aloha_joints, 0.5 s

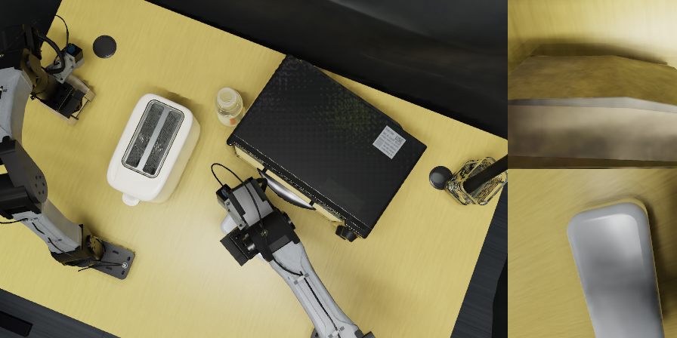R joints 55 109 96 -73 -14 -7, 184 -2 137, -16 18 -97, 87 -44 -23, 87. L joints 32 115 86 -60 0 43, 317 531 53, 0 0 -100, -18 -98 0, 91. Camera 229 2 1216, 8 3 -100, 37 -93 0
[0.564, 2.014, 1.500, -1.055, 0.005, 0.748, 0.99, 0.957, 1.910, 1.668, -1.270, -0.236, -0.129, 0.94]

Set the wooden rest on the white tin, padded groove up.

[0.564, 2.032, 1.492, -1.047, 0.005, 0.757, 1.00, 0.957, 1.910, 1.668, -1.270, -0.236, -0.129, 0.94]
